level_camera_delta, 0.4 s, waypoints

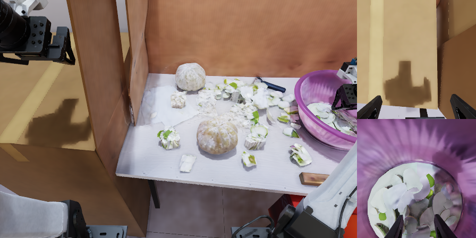R 529 492 465, 0 96 28, 100 0 -1, 43. L -268 245 366, 0 88 48, 100 1 -2, 95. Camera 568, 0 76 64, 100 0 0

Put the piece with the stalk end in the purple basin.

R448417468498501501507 L500500500
